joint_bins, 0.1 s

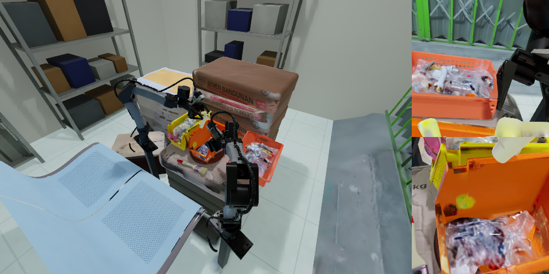R joints 46 78 56 -16 -30 -31, 208 -62 202, 12 84 -53, 99 -5 15, 79. L joints -38 81 54 16 41 -2, 265 56 278, 18 -97 -14, -97 -20 16, 75. Camera -290 -566 841, 50 56 -66, 74 -67 0

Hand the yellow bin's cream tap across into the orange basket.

121 128 120 152 118 141 236 125 135 128 136 125 127 92
